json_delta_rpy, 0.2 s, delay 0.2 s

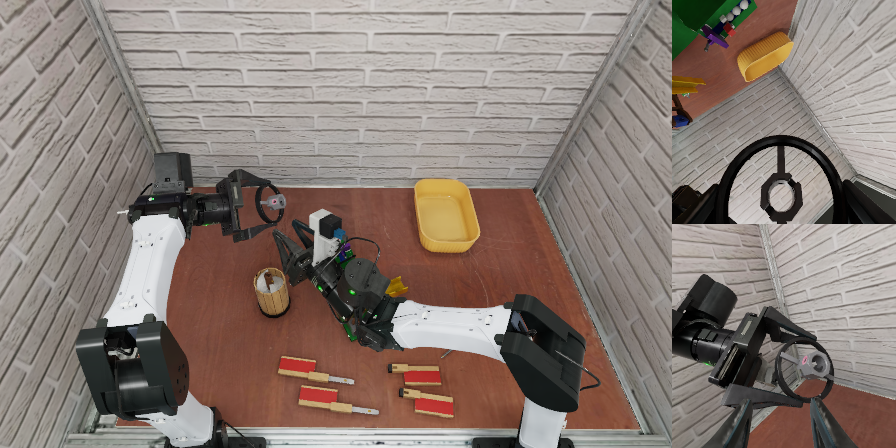R 317 157 334, 73 65 20, 68 -69 -26, 45. L 395 206 323, 43 -82 -37, 80 16 58, 80. Camera -131 70 901, 63 0 -77, 0 -100 0

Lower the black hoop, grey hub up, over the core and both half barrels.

{"right": {"position": {"x": 5.8, "y": 1.3, "z": -4.4}, "rotation": {"roll": 4.1, "pitch": 1.8, "yaw": 0.4}, "grip": 0.50}, "left": {"position": {"x": 0.2, "y": 0.0, "z": -0.2}, "rotation": {"roll": 0.1, "pitch": -0.2, "yaw": 0.0}, "grip": 0.42}}
